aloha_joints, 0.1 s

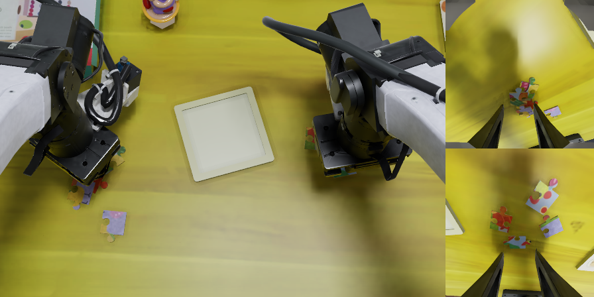R joints 19 94 56 -54 1 8, 249 -145 34, -1 -1 -100, 19 -98 1, 46. L joints -8 94 54 -52 3 28, 253 185 26, -3 -4 -100, -59 -80 5, 45. Camera 1 0 853, 31 1 -95, 0 -100 -2
[-0.146, 1.641, 0.945, -0.913, 0.046, 0.490, 0.49, 0.328, 1.633, 0.980, -0.940, 0.010, 0.142, 0.50]

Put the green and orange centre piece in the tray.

[-0.181, 1.643, 0.926, -0.884, 0.001, 0.443, 0.50, 0.328, 1.633, 0.980, -0.940, 0.010, 0.142, 0.50]
